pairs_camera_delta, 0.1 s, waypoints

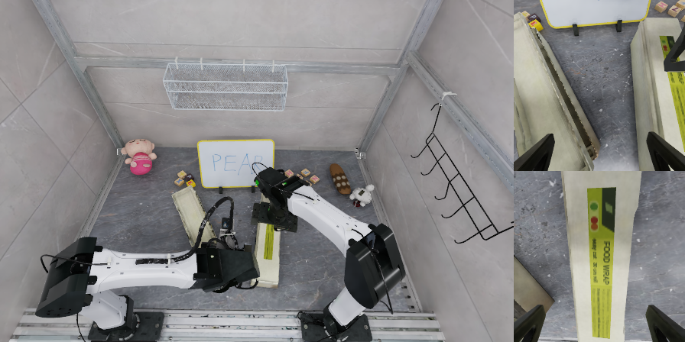R 47 174 814, -13 52 85, 98 19 3, 93. L -86 229 760, 0 -13 99, 100 6 1, 93. Camera 869, 2 -64 -77

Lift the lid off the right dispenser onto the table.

R: position x=+0 y=+1 z=+0 rotation rx=+0.1 ry=+0.2 rz=-0.6 | L: position x=+15 y=+11 z=-15 rotation rx=+3.1 ry=-1.5 rz=-0.1
